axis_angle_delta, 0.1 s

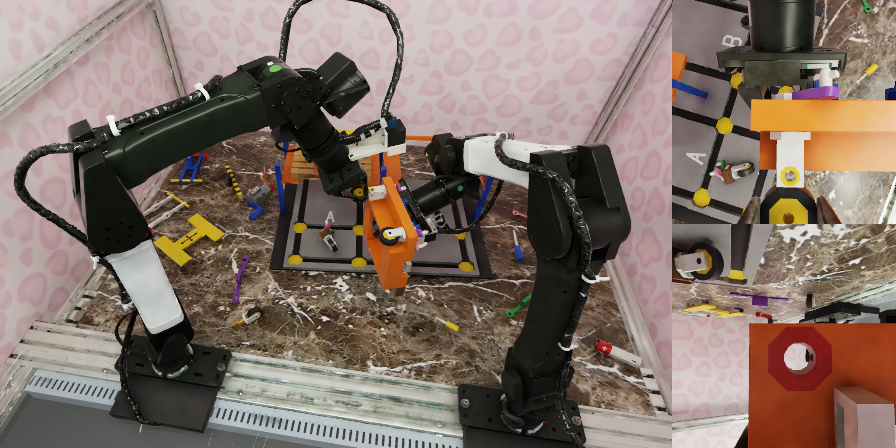R 262 -34 156, -31 81 -49, -93 -37 -3, 31. L 240 4 267, 19 -46 -87, -93 -37 -1, 31. Camera -278 -32 746, 67 10 -74, 15 -99 0

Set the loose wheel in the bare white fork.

right position: 0.0 0.0 0.0; gripper: 0.0
left position: 0.0 -0.2 -0.2; rotation: 0.45 0.85 -0.26 0.3; gripper: 0.0
